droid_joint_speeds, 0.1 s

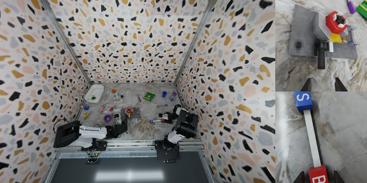R joints -24 91 41 -47 -29 -111, 215 -313 21, 11 49 -87, 99 -11 7, 42. L joints -72 80 25 2 -38 -77, 184 61 57, 74 -28 -62, 8 -87 49, 35. Camera -138 -48 898, 64 -2 -77, -1 -100 1

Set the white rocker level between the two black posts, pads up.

[-0.01, 0.00, -0.01, 0.00, 0.00, 0.00, 0.55, 0.00, 0.00, 0.00, 0.00, 0.00, 0.00, 0.63]
